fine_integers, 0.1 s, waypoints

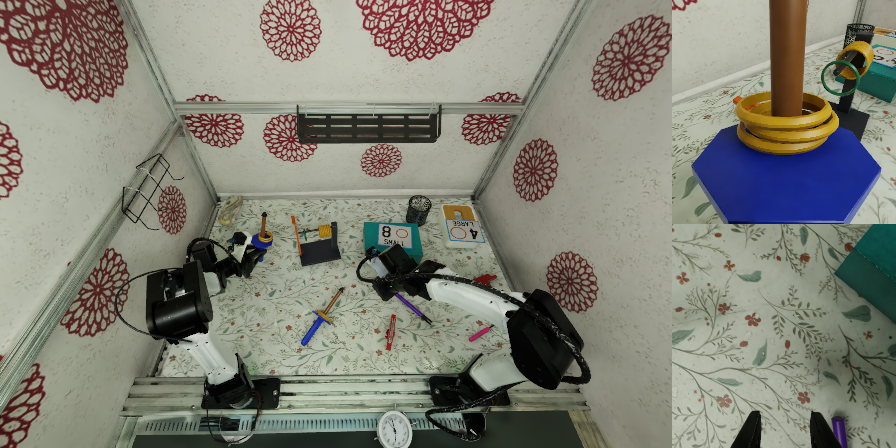R 282 -88 96, 40 27 -88, 59 -81 2, 29. L 398 299 116, 69 -69 -24, -71 -71 -1, 19. Camera -127 54 885, 64 -1 -77, -1 -100 0
28167,-8800,9574,-27730,-9058,-7173,2890,39801,29933,11635,19934,-8348,15659,1895

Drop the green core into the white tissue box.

31450,-4006,11277,-27702,-7313,-9579,2966,39863,30018,11653,19981,-8314,15627,0
